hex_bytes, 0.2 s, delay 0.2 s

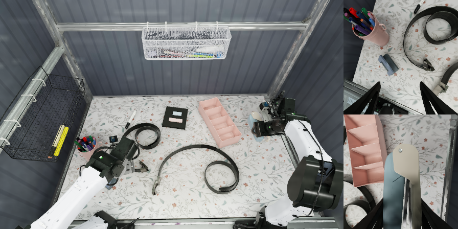R 404 755 506, -10 88 46, 99 4 15, 60. L -232 735 324, -27 86 43, 95 16 28, 79. Camera 898, -1 78 62, 100 1 0

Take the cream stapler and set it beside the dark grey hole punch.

7435C77C58F280E89D7AB9089077936596EF8CF2E5
